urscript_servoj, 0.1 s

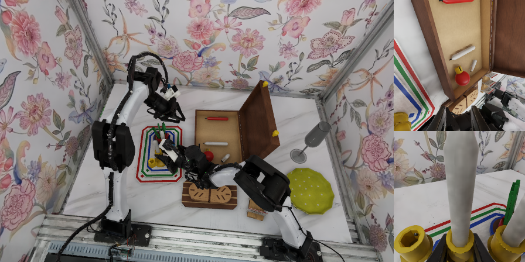R joints 56 129 69 49 -14 -2, 295 214 97, 34 92 -19, 94 -34 0, 26. L joints -7 124 118 -81 43 -2, 413 143 181, -3 -67 -74, -9 -73 67, 29. Camera -101 41 899, 54 4 -84, 9 -100 2
servoj([0.9754, 2.2500, 1.2054, 0.8612, -0.2397, -0.0341]) # right
rq_move(183) # right
servoj([-0.1174, 2.1667, 2.0586, -1.4082, 0.7450, -0.0297]) # left
rq_move(177) # left

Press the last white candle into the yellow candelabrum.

servoj([0.9742, 2.2636, 1.2025, 0.8039, -0.2418, -0.0334]) # right
rq_move(222) # right
servoj([-0.1759, 2.1850, 2.0588, -1.2863, 0.6786, 0.1437]) # left
rq_move(175) # left
